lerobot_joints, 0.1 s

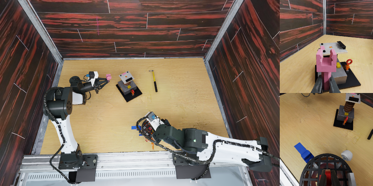R joints 76 47 41 -38 27 18, 138 -81 199, 60 51 -62, 68 -73 7, 8. L joints 2 124 56 70 71 0, 449 166 137, 36 -93 0, -93 -36 0, 13. Camera -108 -8 936, 50 -3 -86, -3 -100 1
{"right_j1.pos": 76.0, "right_j2.pos": 46.6, "right_j3.pos": 41.1, "right_j4.pos": -37.7, "right_j5.pos": 27.4, "right_j6.pos": 18.5, "right_grip.pos": 9, "left_j1.pos": 2.4, "left_j2.pos": 124.4, "left_j3.pos": 55.7, "left_j4.pos": 69.7, "left_j5.pos": 71.2, "left_j6.pos": -0.4, "left_grip.pos": 14}

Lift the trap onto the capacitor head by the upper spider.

{"right_j1.pos": 76.0, "right_j2.pos": 45.5, "right_j3.pos": 43.5, "right_j4.pos": -33.4, "right_j5.pos": 28.9, "right_j6.pos": 17.9, "right_grip.pos": 0, "left_j1.pos": 2.4, "left_j2.pos": 124.4, "left_j3.pos": 55.7, "left_j4.pos": 69.7, "left_j5.pos": 71.2, "left_j6.pos": -0.4, "left_grip.pos": 0}
